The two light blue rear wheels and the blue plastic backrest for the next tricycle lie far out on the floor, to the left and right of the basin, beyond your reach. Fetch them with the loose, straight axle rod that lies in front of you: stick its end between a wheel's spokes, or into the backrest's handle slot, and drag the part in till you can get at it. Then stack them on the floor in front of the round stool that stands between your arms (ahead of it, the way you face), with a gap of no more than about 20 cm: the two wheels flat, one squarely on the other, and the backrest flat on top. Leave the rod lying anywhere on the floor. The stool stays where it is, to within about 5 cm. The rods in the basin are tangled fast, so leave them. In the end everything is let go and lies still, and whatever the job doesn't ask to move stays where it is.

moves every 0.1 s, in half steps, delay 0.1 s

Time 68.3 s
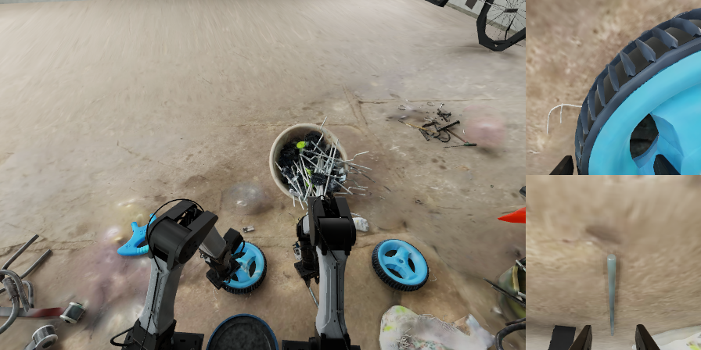C549 R545738328515591461594499535035 L465742331501600502566498575061

R514432499500524496500 L486456497494496504500
R522434507502536492500 L488440509496494502500
R531426522508548490505 L485434525496488502500
R534422534515554489505 L478436539498484502500
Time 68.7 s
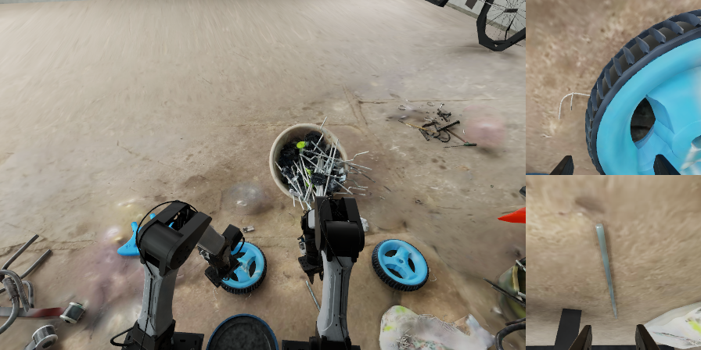C549 R548731328513590459597497526036 L465736332501600501566499575061

R534428534517554489500 L468456548494478502505
R533436528513554489500 L462470550492474504505
R533446524512556491500 L457480556492470504505
R535452526512556491500 L453492554492470504500
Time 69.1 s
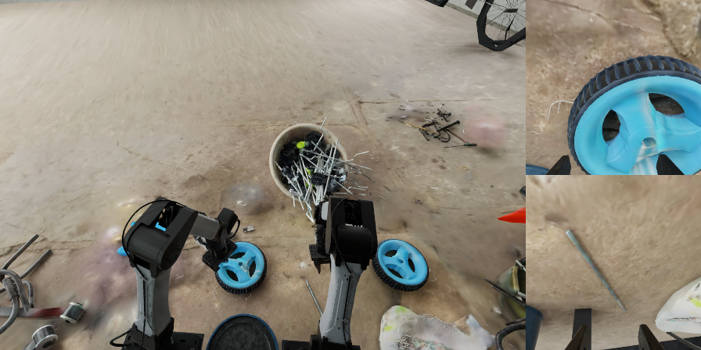C549 R555723332509592462599490501040 L462728344502600504557496582066

R537456526514556491506 L448502548488468503500
R537460530515556489506 L446504545488468503500
R539464530517556489505 L444502547490468504505
R541468530517556489500 L440502545490470502505
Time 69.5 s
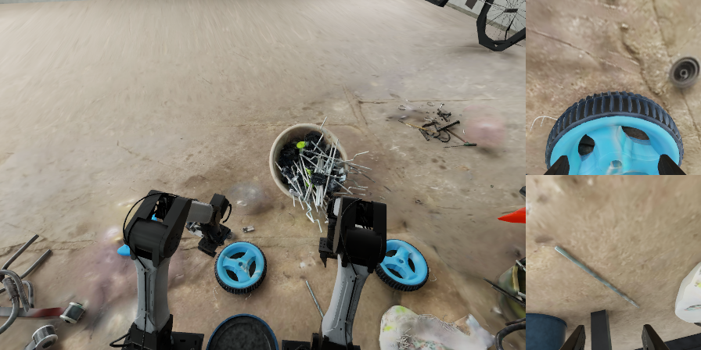C549 R561719335504593464596486474046 L456727356501600504544496590069

R545474528517558489500 L436504543490470502505
R545476528517558489500 L434506541490468502500
R547480528515558489500 L434506537490470502500
R547484526515558489500 L432506533490470502500
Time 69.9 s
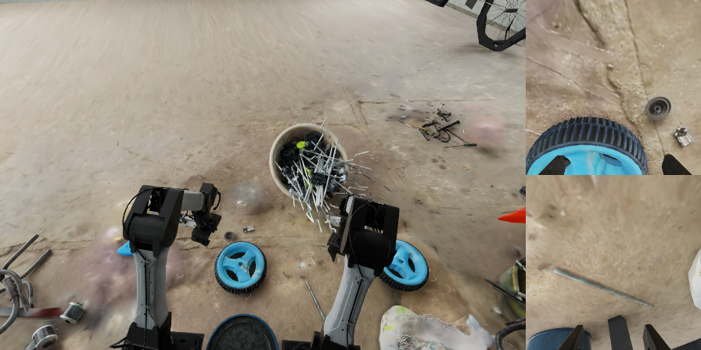C549 R569717338500595469584483449047 L446726367501600504529496596074

R549488524515558489506 L428506531490470502505
R549494518512556491506 L425506528490470500500
R551498519512556491505 L423508524490470500500
R555500523512556491500 L423508522490470500500
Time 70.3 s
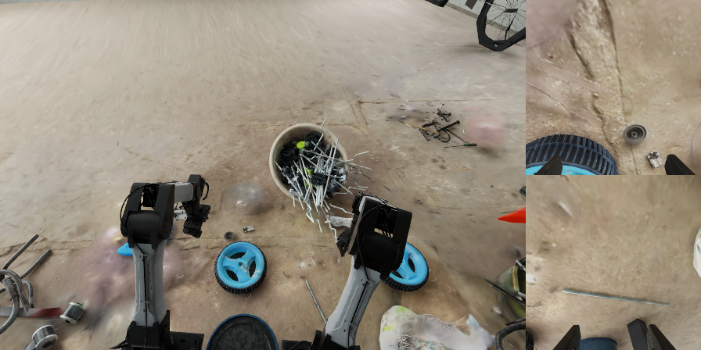C549 R576716339498597474567482428053 L436725376500600504515496599078

R555502521512558491500 L421508516490470500500
R557502521513558489500 L421508514490470500500
R557500519513558489500 L420508508488470499506
R561500519515558489500 L418510508488470497506
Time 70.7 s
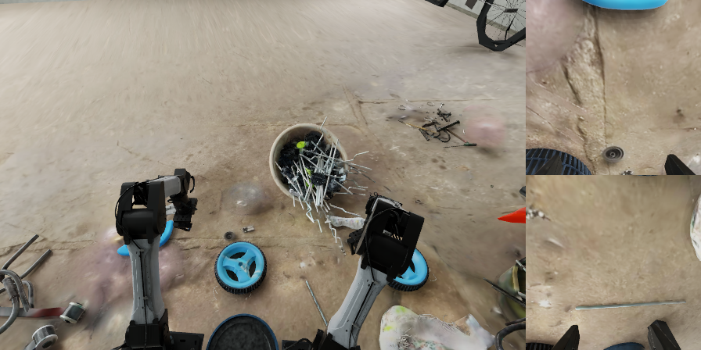C549 R585716339496597478544482412054 L423725382500600504500496600080

R563500519515558489506 L416512502490470498500
R565502517515558489506 L416512496490470498500
R565504515514558491500 L418512492490472498500
R565506513514558491500 L418512494490472498500
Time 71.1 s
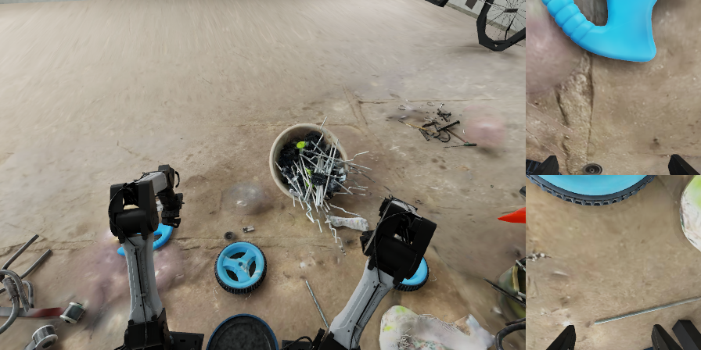C549 R594716339495598483518484403060 L410725386500600504485496599083

R566508509512558491500 L418512490490472498500
R568510509513558489500 L417512486490472498500
R568512507513556489500 L415512478490472496500
R570514505515558489500 L417514476490472496500
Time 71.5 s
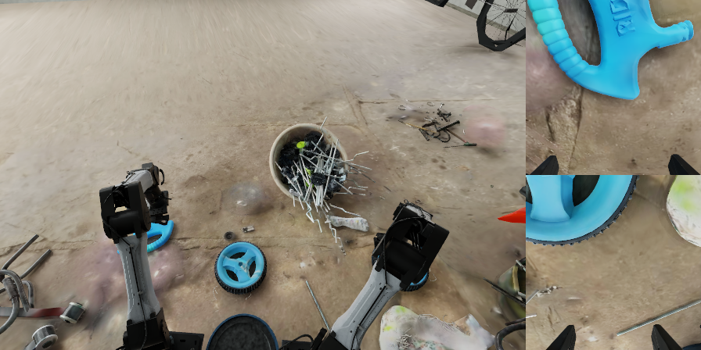C549 R603717338494599488491487401060 L396724388499600504472496596083

R570516503515556489500 L419514474490472496500
R568518503515554489500 L429514473490474496500
R556514509512542491500 L449514473490480496500
R552514511512538491500 L463514472490484496500
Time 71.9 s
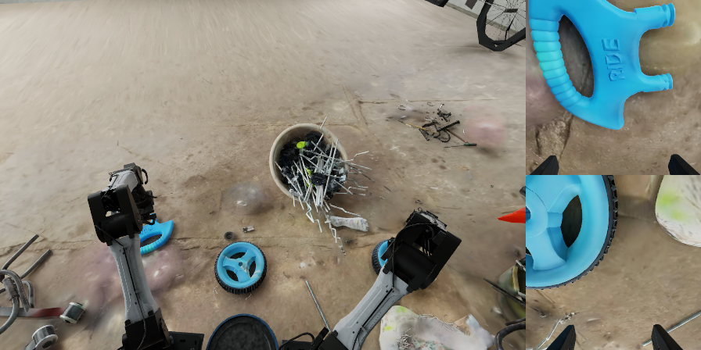C549 R611720335495600492465491407060 L383724388499600504460496591083

R547512512512534491500 L471516477490486496500
R546512510510532490500 L475516477490488496500
R544510508510530492500 L475516479492488496500
R537506512508522492500 L481514477492490496500
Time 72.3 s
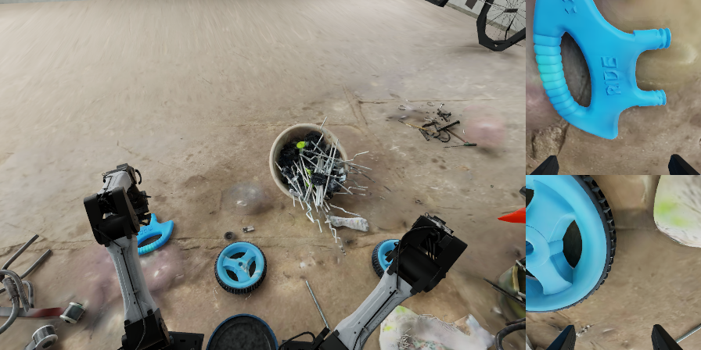C549 R616723334496600495450494413060 L378725387499600503454497589083

R531504512508518492500 L483514477492490496500
R529504513508516492500 L483514479492492496500
R529504511508516492500 L481516481492492496500
R532506510508516494500 L479516479494490496500
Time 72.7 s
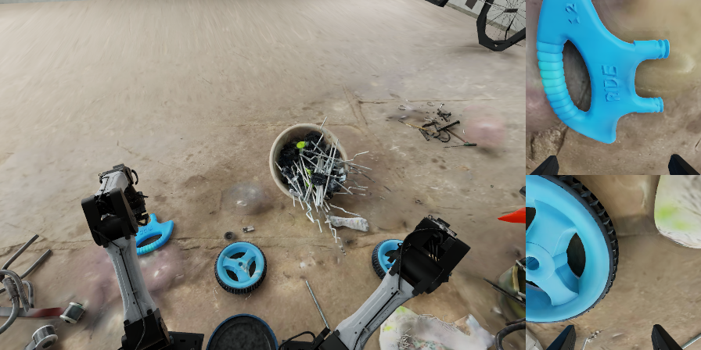C549 R618723333496600496446495416060 L376724386499600502452497588083

R532506508506516494500 L479516479494490496500
R527504511506514494500 L485516479492492496500
R521500513506510494500 L491516482492494496500
R519498515506506494500 L497516482492496496500
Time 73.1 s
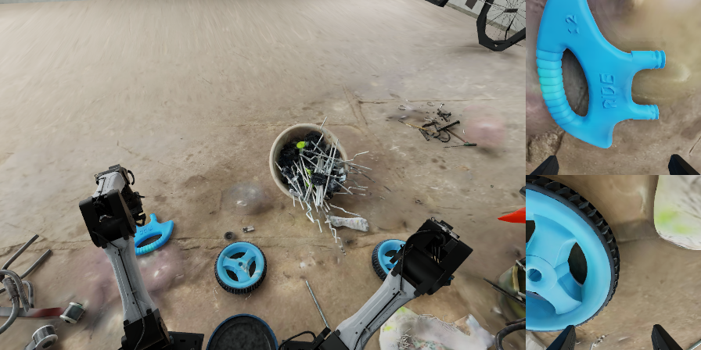C549 R620724333496600497441495419060 L373724386499600503450497587083

R519498515506506494500 L499516480492496496500
R519498515506506494500 L499516482494496496500
R515500511506504494500 L499516482494496496500
R510500506 L499514484494496498500
